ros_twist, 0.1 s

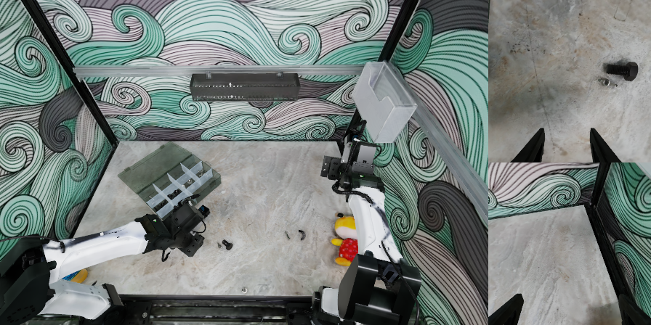R 400 -400 245, 76 -15 -64, -20 -98 0, 92. L 212 91 80, 32 -20 -93, -57 -82 -2, 44. Camera -109 -85 866, 64 1 -76, 1 -100 -1

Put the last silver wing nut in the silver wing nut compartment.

right_twist: {linear: {x: 0.000, y: 0.000, z: 0.000}, angular: {x: 0.00, y: 0.00, z: 0.00}}
right_gripper: {position: 0.092}
left_twist: {linear: {x: -0.068, y: -0.061, z: -0.027}, angular: {x: -0.14, y: -0.11, z: -0.62}}
left_gripper: {position: 0.045}
